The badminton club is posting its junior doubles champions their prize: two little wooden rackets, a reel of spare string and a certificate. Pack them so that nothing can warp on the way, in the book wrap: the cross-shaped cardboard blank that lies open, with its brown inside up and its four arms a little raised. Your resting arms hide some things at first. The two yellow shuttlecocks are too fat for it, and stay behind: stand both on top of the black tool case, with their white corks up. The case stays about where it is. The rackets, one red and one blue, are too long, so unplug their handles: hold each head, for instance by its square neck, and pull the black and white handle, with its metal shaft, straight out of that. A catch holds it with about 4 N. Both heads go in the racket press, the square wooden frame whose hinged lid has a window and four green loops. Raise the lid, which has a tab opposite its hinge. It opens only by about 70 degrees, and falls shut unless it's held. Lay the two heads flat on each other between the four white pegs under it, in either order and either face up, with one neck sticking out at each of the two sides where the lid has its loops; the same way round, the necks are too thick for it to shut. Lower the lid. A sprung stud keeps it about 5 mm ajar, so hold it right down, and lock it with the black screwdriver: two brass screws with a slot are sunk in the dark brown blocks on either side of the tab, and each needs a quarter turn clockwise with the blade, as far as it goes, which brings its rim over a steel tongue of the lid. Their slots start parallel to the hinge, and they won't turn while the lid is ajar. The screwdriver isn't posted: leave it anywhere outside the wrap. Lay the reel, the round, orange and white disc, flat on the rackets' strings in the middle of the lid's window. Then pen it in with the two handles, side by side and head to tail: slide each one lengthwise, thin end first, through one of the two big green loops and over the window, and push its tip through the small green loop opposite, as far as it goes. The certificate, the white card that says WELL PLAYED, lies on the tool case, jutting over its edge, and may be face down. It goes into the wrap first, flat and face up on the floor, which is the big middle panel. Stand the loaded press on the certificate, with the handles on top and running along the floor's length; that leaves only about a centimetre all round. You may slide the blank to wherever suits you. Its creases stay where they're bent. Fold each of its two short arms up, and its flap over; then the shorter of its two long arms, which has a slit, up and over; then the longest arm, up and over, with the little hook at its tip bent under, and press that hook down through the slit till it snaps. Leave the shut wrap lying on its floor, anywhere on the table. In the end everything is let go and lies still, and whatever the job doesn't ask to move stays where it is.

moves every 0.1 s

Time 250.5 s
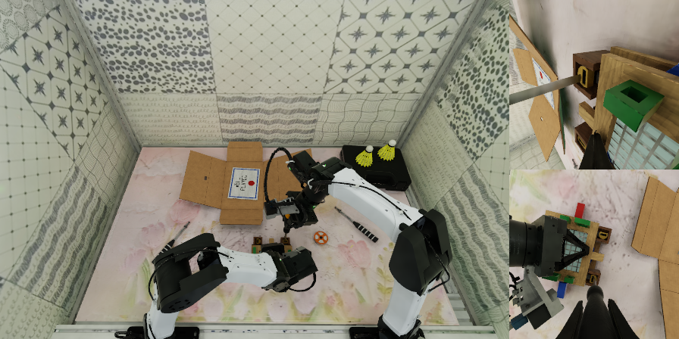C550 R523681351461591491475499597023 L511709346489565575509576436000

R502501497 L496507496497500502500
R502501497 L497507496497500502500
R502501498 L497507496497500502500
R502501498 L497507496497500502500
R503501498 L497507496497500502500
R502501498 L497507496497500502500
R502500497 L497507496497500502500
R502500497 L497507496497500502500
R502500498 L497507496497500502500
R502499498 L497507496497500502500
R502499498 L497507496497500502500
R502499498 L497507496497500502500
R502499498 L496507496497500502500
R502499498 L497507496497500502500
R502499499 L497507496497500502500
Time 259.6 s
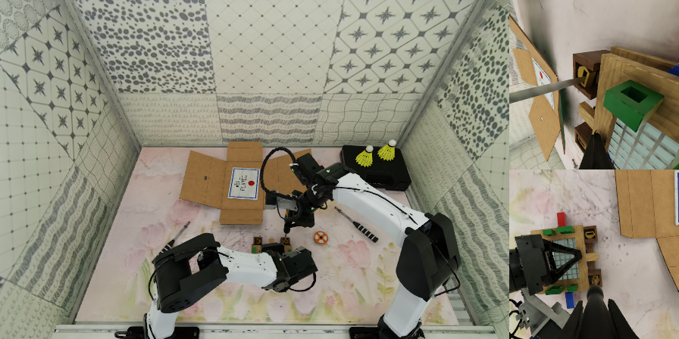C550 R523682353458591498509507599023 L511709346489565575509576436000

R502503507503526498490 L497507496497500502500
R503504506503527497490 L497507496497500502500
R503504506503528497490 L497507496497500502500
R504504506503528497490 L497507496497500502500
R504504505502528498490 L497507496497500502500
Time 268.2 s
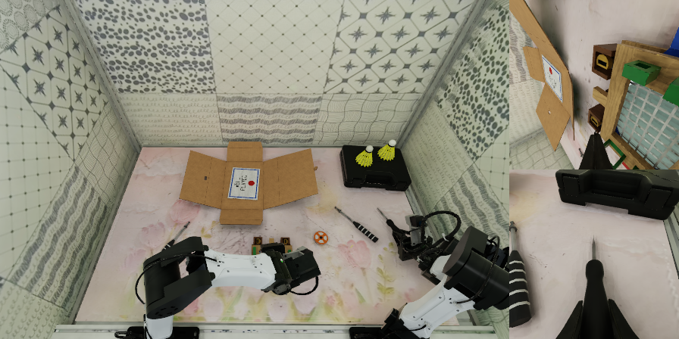C550 R621712360482548586598498522023 L510701343489564576509577436000

R494507497501497502500
R494508497501497502500
R494509497501497503500
R494509497501497503500
R494506498501497503500
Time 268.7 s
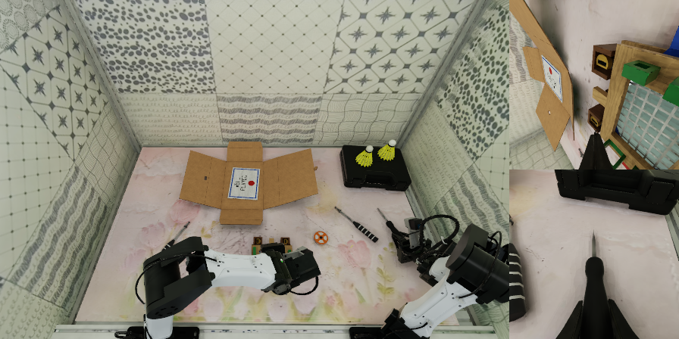C550 R621715360482548586597497522023 L510701343489564576509576436000

R493503498501497503500
R493501499501497503500
R493501499501497503500
R493500499501497503500
R493500499501497503500
R493500499501497503500
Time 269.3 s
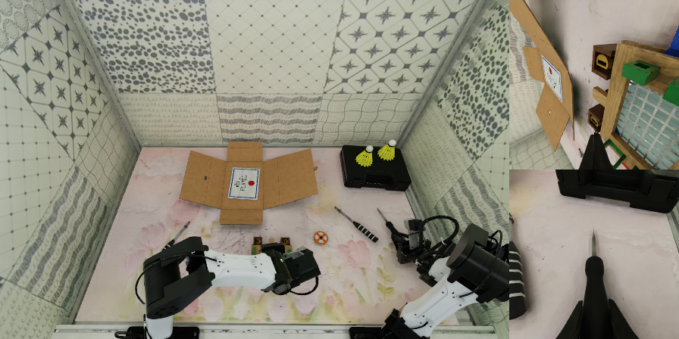C550 R621715359482548586597497522023 L510701343489564576509576436000

R494500500501497503500
R496499500501498502500
R498499501
hold
hold
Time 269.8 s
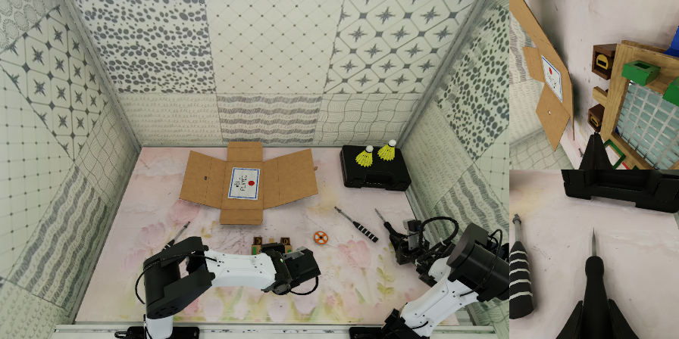C550 R619715359478547586597500524023 L510701343489564576509576436000

hold
hold
hold
R501499501500500500523 L500500500500500501540
R501499500500500500523 L500500499500500501540
R501500500500500500514 L500500500500500500529
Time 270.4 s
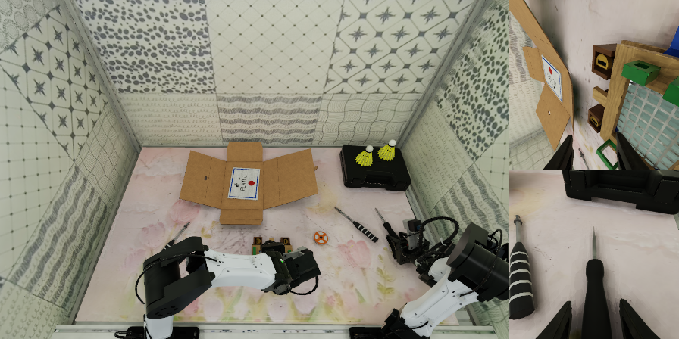C550 R619715359478546586597500525045 L510701343489564576509576436040

hold
hold
hold
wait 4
R502488490
R505475480
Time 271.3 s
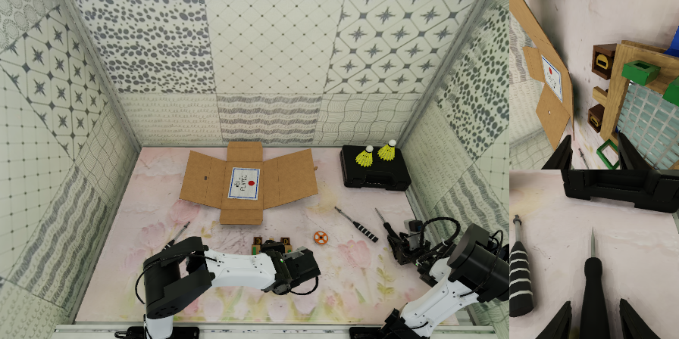C550 R620714358479547586597500524045 L510701343489564576509576436042

R506463473
R502458470
R484486467482505508500 L476494486487498510500
R468512465465513516500 L452488473475495519500
R454511474461516512500 L451470471467492514500
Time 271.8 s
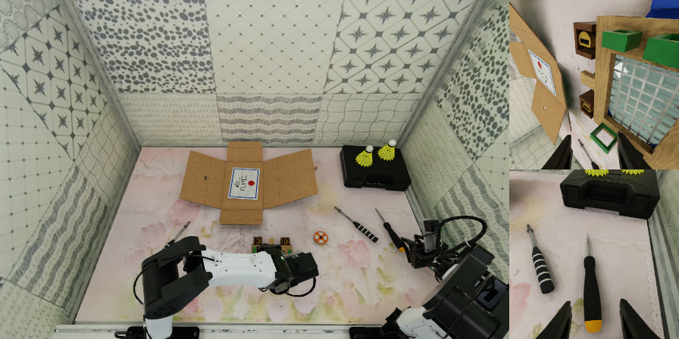C550 R622701350484551585598499519045 L506702340483570570503571430042

R451501481462517504500 L457453477464488504500
R451490488467515497500 L460462483461485495500
R453487492470516494500 L457479483458485492500
R450495491469515495500 L447500481456488487500
R448500489468514495500 L445509481457491481500
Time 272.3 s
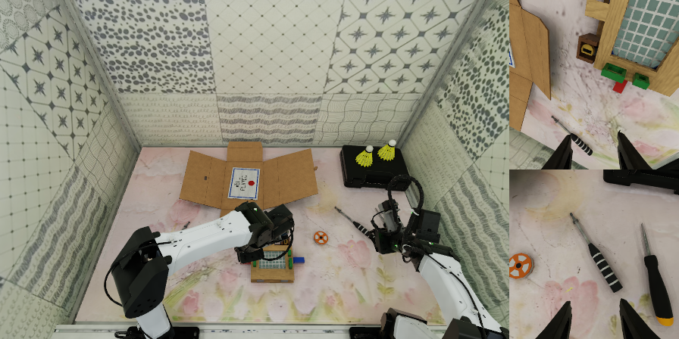C550 R592694351486579559598504518045 L487690339480595525526529408042

R448501491470513494500 L443509482465493470500
R447501495472512493500 L445507484472495463500
R447507498474509491500 L447506487485496457500
R448511501476507491500 L451504494497497453500
R458513503482505491500 L449504498512495454500
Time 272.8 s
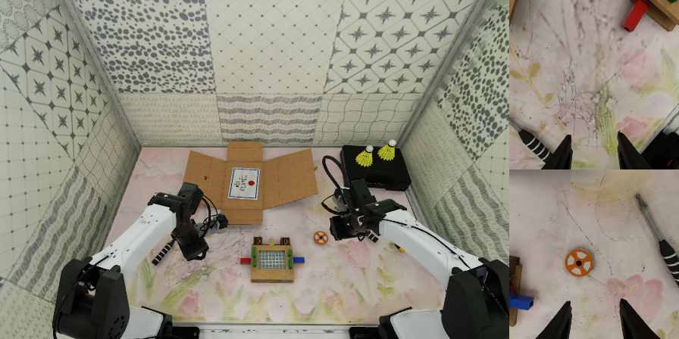C550 R563696354489595528598506520045 L454695335519598499552489416042

R467512505487504491500 L447502503523493456500
R486506501493504493500 L445501507535490464500
R499501500497504494500 L443499511543488471500
R507498497499504495500 L444501507544483481500
R507497498500503495500 L442501504542479488500
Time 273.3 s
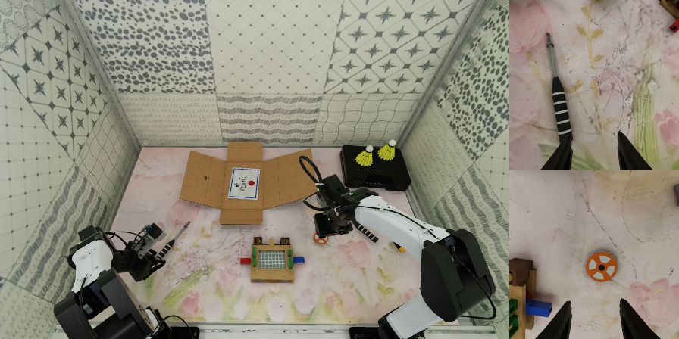C550 R555699354492598519598505518045 L424700332545579542576491436042

R507497499501502495500 L457504499533481491500
R506497500502502495500 L469504497525484493500
R506497501501502496500 L487499502518493496500
R504497501501501498500 L497494506513498498500
R502497500 L502492508510501499500
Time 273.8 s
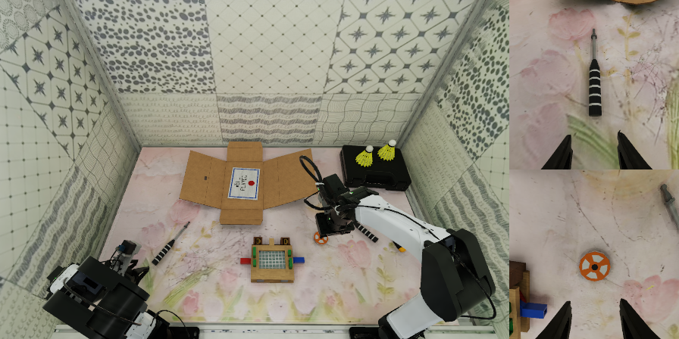C550 R557698355496598520599501516045 L413704330538567564586498450042

L503493506508500498500
L504494505506500497500
L504494504506500497500
L503494504505500497500
L503496502503500498500
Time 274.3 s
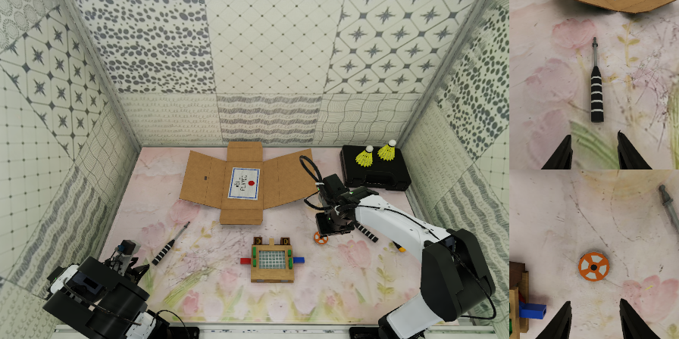C550 R557698355497598520599500516045 L413702331539563567586501449042

L502498501
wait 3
R500502499 L501501499
R500502499
R499502499
R499502498
R500502498
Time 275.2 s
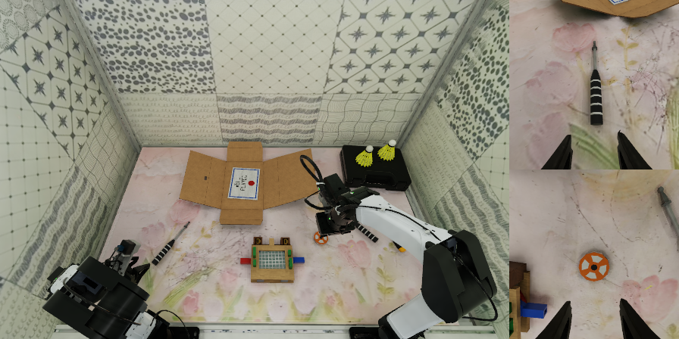C550 R557697355496598520599500516045 L414702331540562568586500449042

R500502499
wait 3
R496507509503500501526
R492514518507500503526
R493526516505500502515
R495532513502500501500
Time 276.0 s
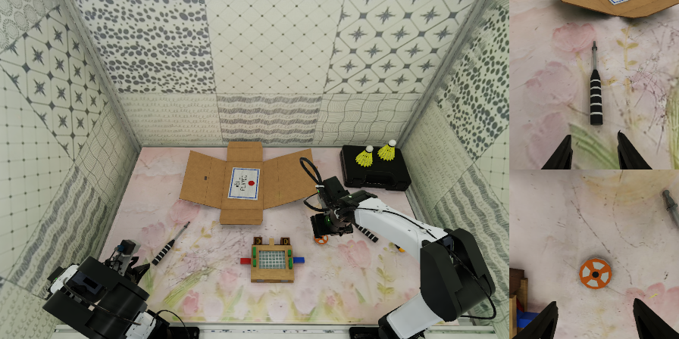C550 R556700356495597523599501516071 L414702331540562568586500449042

R497533509
R498527508500499500500
R498522507
R497518507501499500500
R498517506
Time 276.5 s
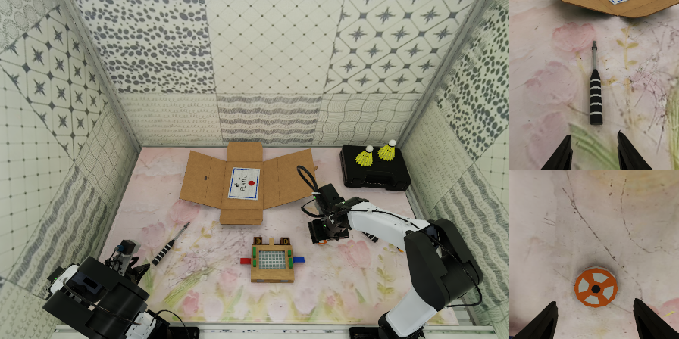C550 R556710356496598521599500517071 L414702331540562568586500449042

R499515505500500499500
R499515505
R499514504
R499515503499500500500
R500514503
